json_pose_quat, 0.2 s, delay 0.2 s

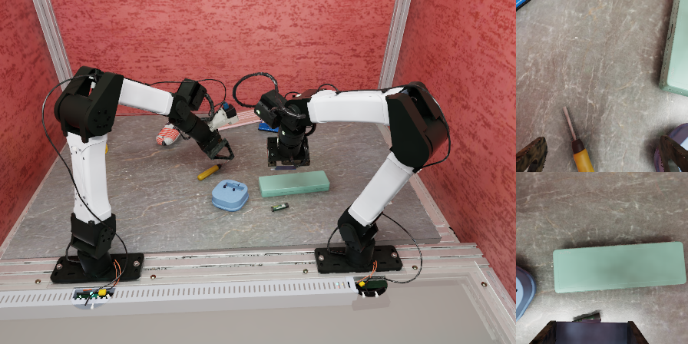R 229 -151 124, 45 2 -89, 1 -100 -1, 55. L 355 15 95, 25 -61 -75, -92 -39 1, 88. Camera -600 -36 732, 79 -4 -61, -5 -100 0
{"right": {"position": [0.229, -0.151, 0.124], "rotation": [0.008, -0.972, -0.002, -0.234], "gripper": 0.055}, "left": {"position": [0.355, 0.015, 0.095], "rotation": [0.198, 0.780, -0.516, 0.293], "gripper": 0.088}}

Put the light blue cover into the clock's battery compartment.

{"right": {"position": [0.241, -0.048, 0.118], "rotation": [-0.066, -0.942, 0.210, -0.254], "gripper": 0.052}, "left": {"position": [0.414, 0.107, 0.093], "rotation": [0.171, 0.834, -0.415, 0.320], "gripper": 0.090}}
